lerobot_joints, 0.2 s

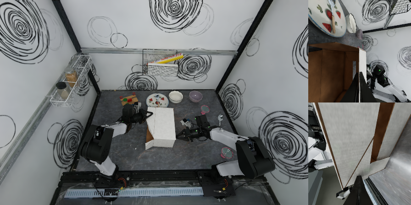R joints 15 80 34 -15 -62 32, 215 -90 113, -1 90 -43, 1 -43 -91, 0. L joints -16 94 42 29 43 -64, 367 79 155, 46 -85 -27, -1 -31 95, 3. Camera -138 82 884, 64 -3 -77, -2 -100 2
{"right_j1.pos": 14.6, "right_j2.pos": 80.3, "right_j3.pos": 34.4, "right_j4.pos": -14.9, "right_j5.pos": -61.9, "right_j6.pos": 32.4, "right_grip.pos": 0, "left_j1.pos": -15.7, "left_j2.pos": 94.1, "left_j3.pos": 41.9, "left_j4.pos": 29.4, "left_j5.pos": 43.5, "left_j6.pos": -64.2, "left_grip.pos": 3}

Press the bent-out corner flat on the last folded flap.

{"right_j1.pos": 16.9, "right_j2.pos": 81.3, "right_j3.pos": 32.4, "right_j4.pos": -7.5, "right_j5.pos": -59.2, "right_j6.pos": 38.1, "right_grip.pos": 0, "left_j1.pos": -15.6, "left_j2.pos": 94.2, "left_j3.pos": 42.2, "left_j4.pos": 29.2, "left_j5.pos": 43.2, "left_j6.pos": -64.9, "left_grip.pos": 0}
